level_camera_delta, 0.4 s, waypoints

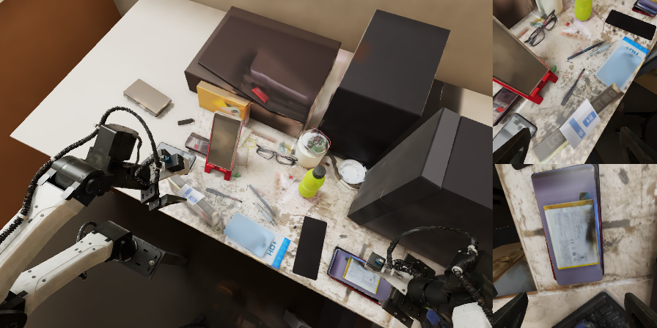R 354 691 -24, -11 99 10, 59 -2 81, 93. L -168 614 214, 69 72 12, 18 0 -98, 87. Camera 794, 0 92 40, 100 0 0

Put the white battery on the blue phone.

R520442476500536504501 L500500500500500500500
